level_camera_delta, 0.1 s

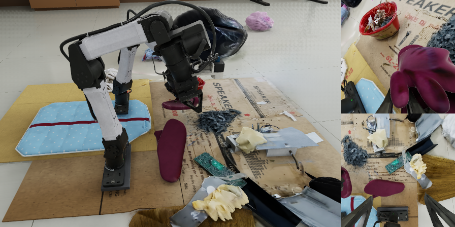R 74 373 654, 42 91 6, 8 3 -100, 92. L 41 554 1027, 16 75 64, 70 37 -61, 18. Camera 687, 0 54 84, 100 0 0

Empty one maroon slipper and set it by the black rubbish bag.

R500500500 L506488486498502498482
